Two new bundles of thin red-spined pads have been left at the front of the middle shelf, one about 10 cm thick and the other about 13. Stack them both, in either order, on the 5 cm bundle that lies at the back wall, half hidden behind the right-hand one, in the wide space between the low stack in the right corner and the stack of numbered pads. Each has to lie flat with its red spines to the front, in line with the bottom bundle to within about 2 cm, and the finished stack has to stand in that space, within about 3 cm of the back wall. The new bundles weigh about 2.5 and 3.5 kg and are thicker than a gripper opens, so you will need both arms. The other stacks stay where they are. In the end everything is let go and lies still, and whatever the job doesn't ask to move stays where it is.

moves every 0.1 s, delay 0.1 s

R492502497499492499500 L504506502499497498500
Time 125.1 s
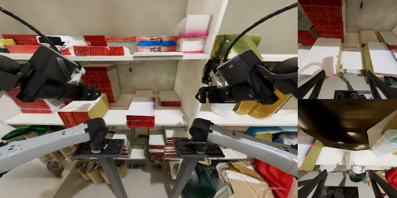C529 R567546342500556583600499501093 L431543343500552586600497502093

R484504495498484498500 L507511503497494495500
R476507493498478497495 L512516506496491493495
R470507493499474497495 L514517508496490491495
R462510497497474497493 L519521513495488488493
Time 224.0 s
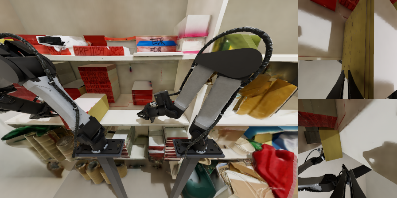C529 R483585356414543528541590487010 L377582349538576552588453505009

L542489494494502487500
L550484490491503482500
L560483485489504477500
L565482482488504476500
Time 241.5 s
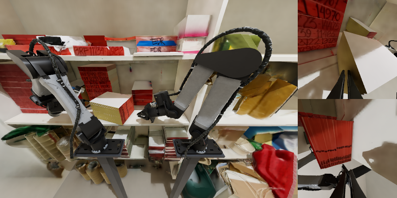C529 R483585356414543528541590487010 L408577376563531571577462448008

L548491470478511481500
L548491470479511481500
L547491471479510480500
L548491471479510480500
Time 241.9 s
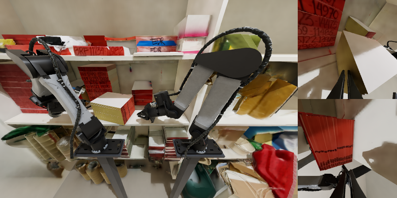C529 R483585356414543528541590487010 L410577374563531571576460449008

L549490471479510480500
L549490470479511480500
L548490471479511480500
L547490471479511481500
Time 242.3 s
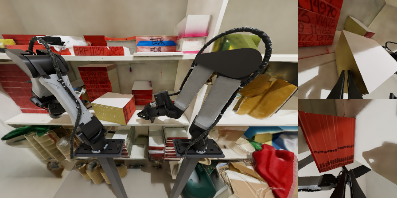C529 R483585356414543528541590487010 L412577373564531570576458450008

L548490471479511480500
L549490471479511480500
L548490471479510480500
L548489471480510480500
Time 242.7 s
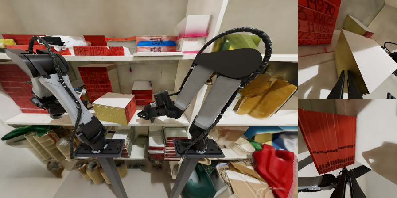C529 R483585356414543528541590487010 L414577371564531570575455451008

L548489471480511480500
L547489472480511480500
L547489472480511481500
L548489471480510480500
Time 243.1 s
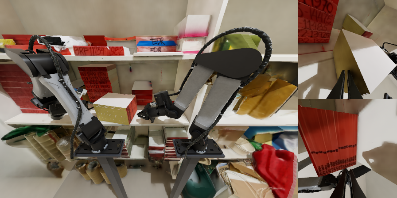C529 R483585356414543528541590487010 L416577371565531569574453452008

L548489472480510480500
L546489473481510481500
L534490480485507485500
L523491487490504489500
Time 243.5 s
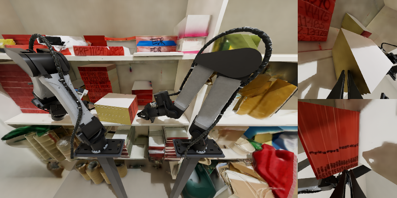C529 R483585356414543528541590487010 L418577369565531569573451453008

L515491491493501492500
L508492495496499495500
L509492495496500495500
L510492494496500495500
L510492494496500495500
L510492494496500495500
L510492494496500495500
L510492494496500494500
L510493495496500494500
L510495495495501494500
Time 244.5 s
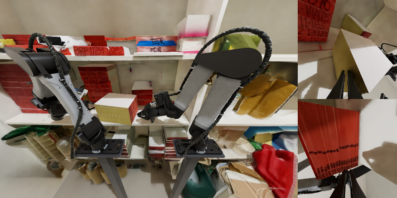C529 R483585356414543528541590487010 L418576369564531570574451454009

L510496495495501494500
L510497495496501495500
L510497495496502495500
L510497495496502495500
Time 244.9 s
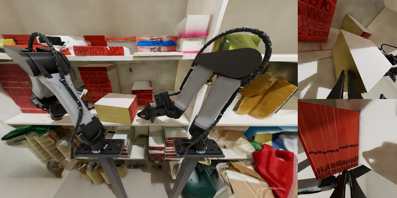C529 R483585356414543528541590487010 L418576369564531571574451455009

L510497496496502495500
L510497495496502495500
L510497495496502495500
L510497495496502495500
L510497495496502495500
L510497495496502495500
R499502501502500499500 L500497501501501501500
R498505502504500499500 L491497506507499507500
R496510503507501499500 L491495511511498510500
R493511504509501500500 L490493515514498513500
R489510505511500501500 L492493518516498516500
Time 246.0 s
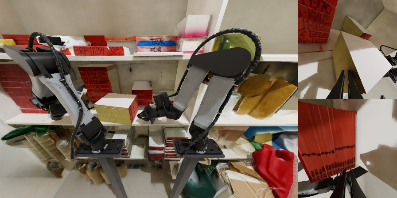C529 R482590356416546529544589488010 L418574370563529572575453454009

R487505508512501502500 L493496518517498518500
R488497508511501503500 L492499515514498515500
R485491509511501505500 L494501512513498513500
R483488510511501505500 L495501511512498512500
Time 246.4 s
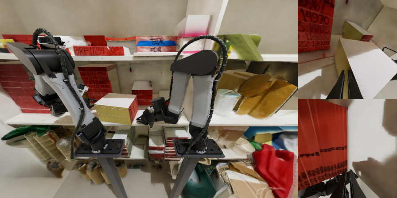C529 R480595357417546532546589493010 L419572373558527577580467451009

R483491509509500504500 L497502509512498512500
R486492507508500503500 L497501508510499512500
R488490506507500504500 L500501507506500507500
R488490504506500504500 L502501505504501504500
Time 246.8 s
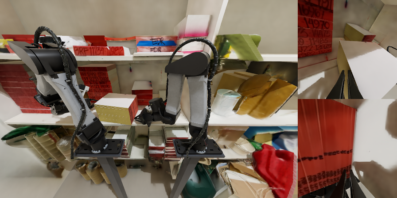C529 R477595358416543534545589497010 L419572374555526580583475451009

R488489504505499504500 L505501504502502501500
R488488504505499505500 L507501503
R490490503504499504500 L507501503
R493493502503499503500 L507501503
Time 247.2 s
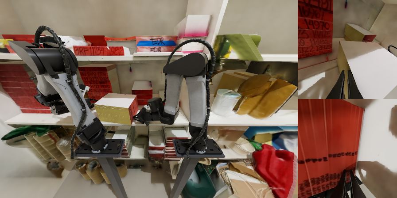C529 R475593359415540535543590499010 L419572374554526580584476451009

R494494501503499502500 L507501503
R494494501503499502500 L507501503
R494494501503499502500 L507501503
R494494501503499502500 L507501503
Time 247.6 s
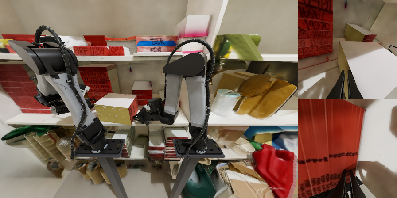C529 R475593359415540535543590500010 L419572374554526580584477451009

R494494501503500502500 L507501503
R494494501502500502500 L507501503
R494494501502500502500 L507501503
R494494501502499502500 L507501503
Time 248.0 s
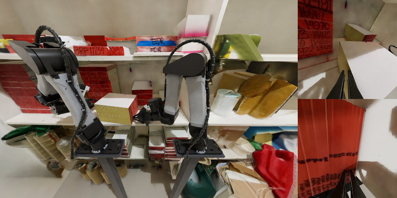C529 R475593359415540535543590500010 L419572374554526580584476451009

R494494501502499502500 L507501503
R494494501502499502500 L507501503
R494494501502499502500 L507501503
R494494501502499502500 L501504504502502503500
R494494501502499502500 L496505504503502506500
R494494501502499502500 L494506504503502508500
R494494501502499502500 L496506504503502508500
R494494501502499502500 L498506504503502508500
R494494501502499502500 L501506503502502507500
R494494501502499503500 L503507501501503505500
R494494501502499502500 L506507500500503503500
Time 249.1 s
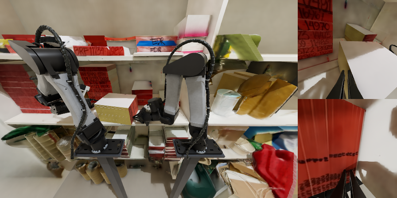C529 R475593359415540535543590500010 L419572374553526581585479451009

R494494501502499502500 L509508499498504501500
R494494501 L510508499498504501500
R494494501 L510508499498504501500
R494494501 L510508499498504501500
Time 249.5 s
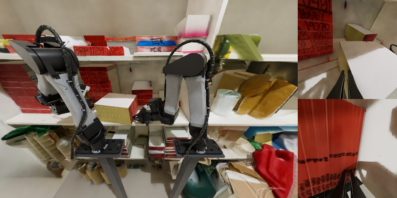C529 R475593359415540535543590500010 L419572374553526581585479451009

R494494501 L509508499498504501500
R494494501 L509508499497504500500
R494494501 L510508499497504500500
R494494501 L509508499497504500500
R494494501 L509508499498504501500
R494494501 L509508499498504501500
R494494501 L509508499497504500500
R494494501 L509508499497504500500
R494494501 L509508499497504500500
R494494501 L509508499497504500500
R494494501 L509508499497504500500
R494494501 L503508501498503501500
R494494501 L497507502499503502500
R494494501 L493507503499503503500
R494494501 L490507504500503503500
R494494501 L487506504501502505500
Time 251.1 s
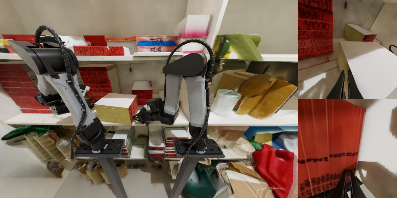C529 R475593359415540535543590500010 L419572374554525580584476451009

R494494501 L485506505502502508500
R494494501 L482506506503502510500
R494494501 L480506506504501510500
R494494501 L479507506504501510500
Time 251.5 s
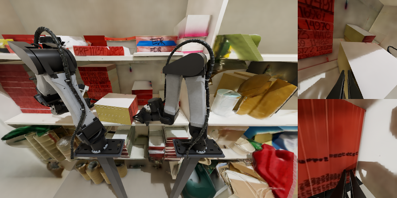C529 R475593359415540535543590500010 L417571375555525580583475450009

R494494501 L483508505503501510500
R494494501 L485507504503501510500
R494494501 L486507503503501510500
R494494501 L486508503503501510500
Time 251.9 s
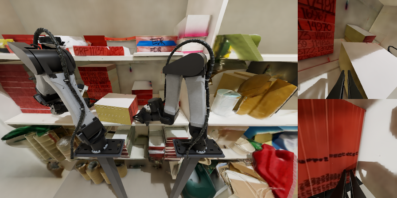C529 R475593359415540535543590500010 L417571375556524579583475450009

R494494501 L486508504503500510500
R494494501 L486508504503500509500
R494494501 L487508503503500509500
R494494501 L489506503502500507500
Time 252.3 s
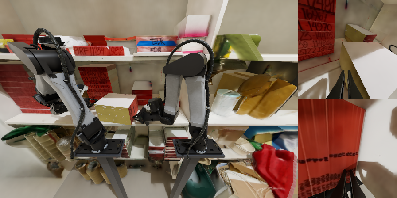C529 R475593359415540535543590500010 L415572376555526579583478449009

R494494501 L493504502502500506500
R494494501 L497502501502500504500
R494494501
R494494501
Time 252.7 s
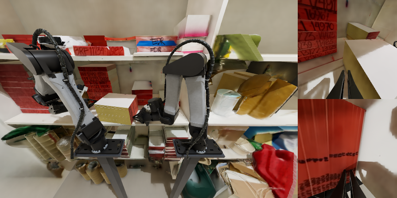C529 R475593359415540535543590500010 L413573376554527580584484449009

R494494501
R494494501
R494494501
R494494501
R494494501
R494494501
R494494501
R494494501 L506499499501499497500
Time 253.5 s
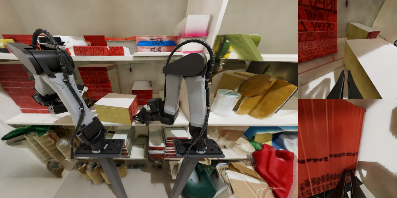C529 R475593359415540535543590500010 L413573376554527580584484449009

R494494501 L509499498502498497500
R494494501 L511498499503497497500
R494494501 L508495501504497498500
R494494501 L504492503505497499500
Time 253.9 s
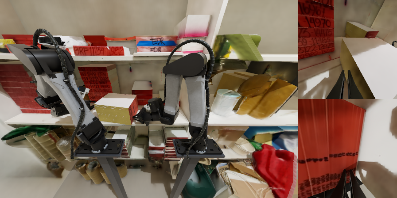C529 R475593359415540535543590500010 L417575374554526580584481450009

R494494501 L503492503505497498500
R494494501 L506493503505497498500
R494494501 L507493503505497498500
R494494501 L503493504504498499500
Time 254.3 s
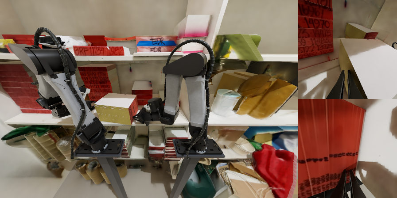C529 R475593359415540535543590500010 L419575374552524582585482451009

R494494501 L501493504503498498500
R494494501 L501493504502499497500
R494494501 L501494503503499498500
R494494501 L501493503503500498500
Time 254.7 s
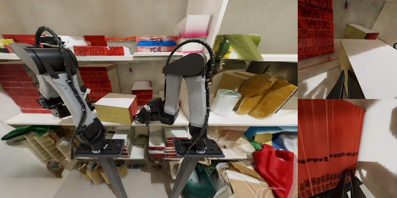C529 R475593359415540535543590500010 L419575374551523583586482452009

R494494501 L501493503503500498500
R494494501 L501494503
R494494501 L501496502
R494494501 L501497502
